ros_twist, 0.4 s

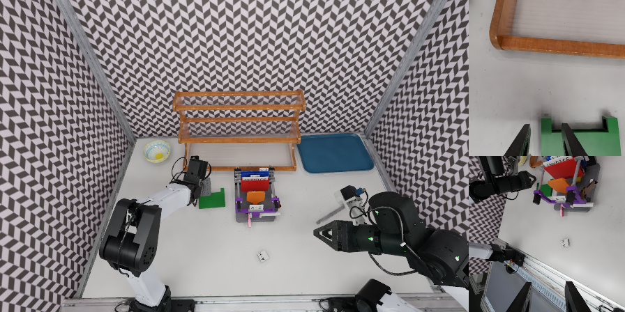R 136 -147 269, 38 64 -66, 22 -76 -61, 35. L 419 218 58, 60 5 -80, 7 -100 -1, 33. Camera -104 64 875, 64 1 -77, -1 -100 -2

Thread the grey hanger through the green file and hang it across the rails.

right_twist: {linear: {x: -0.026, y: 0.017, z: 0.026}, angular: {x: 0.03, y: -0.07, z: 0.12}}
right_gripper: {position: 0.035}
left_twist: {linear: {x: 0.000, y: 0.000, z: 0.000}, angular: {x: 0.00, y: 0.00, z: 0.00}}
left_gripper: {position: 0.034}
